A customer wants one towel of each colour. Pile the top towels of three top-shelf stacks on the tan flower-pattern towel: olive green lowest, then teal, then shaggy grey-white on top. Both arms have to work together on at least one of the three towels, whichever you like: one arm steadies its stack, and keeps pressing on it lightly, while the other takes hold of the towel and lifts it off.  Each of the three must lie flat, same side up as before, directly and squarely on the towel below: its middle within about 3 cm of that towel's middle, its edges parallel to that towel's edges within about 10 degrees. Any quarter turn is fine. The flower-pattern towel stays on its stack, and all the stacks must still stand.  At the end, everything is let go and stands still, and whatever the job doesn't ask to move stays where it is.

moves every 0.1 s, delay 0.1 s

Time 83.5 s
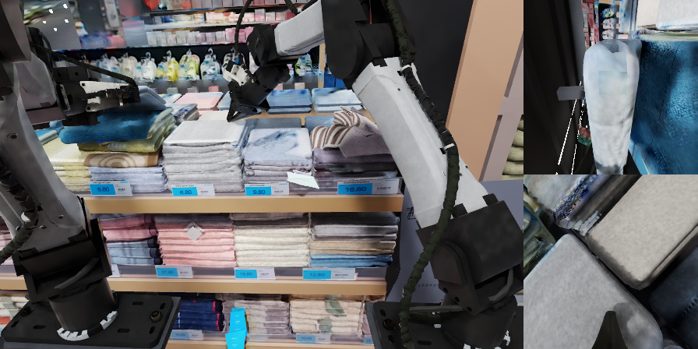C527 R479560444437569535570532563000 L419534412504516599501599484019

R500463503505500501500 L501522497493501501490
R499459505507500502500 L501518497494501501490
R498456506508500503500 L500518497495501500490
R497453508510500504500 L500517497495501500490
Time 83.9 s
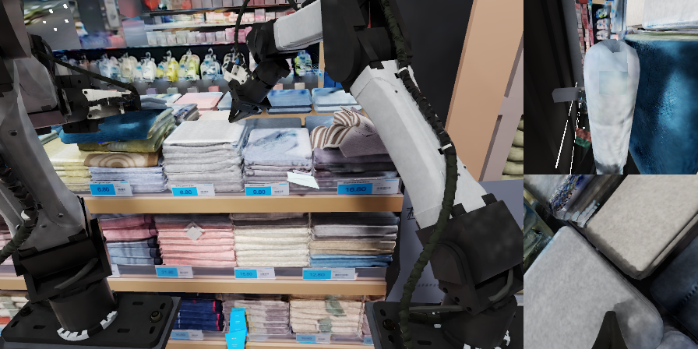C527 R480560442440573531572533561000 L419537412504520598500598480019

R496450511512500505500 L500517497495501500490
R495447512513500506500 L501517497495501500490
R493444513514499507500 L501517497495501500490
R492444514515499507500 L501517497495501500490
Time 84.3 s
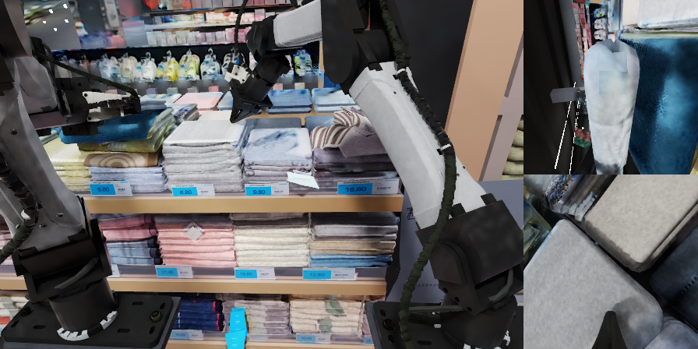C527 R481559441442576529573534559000 L418539412504522598499598478019

R492446514515499507500 L501515498495501499490
R492449514515499507500 L501514498496501499490
R492451514515499507500 L501513498496501499490
R492451514515499508500 L501512498497501500490
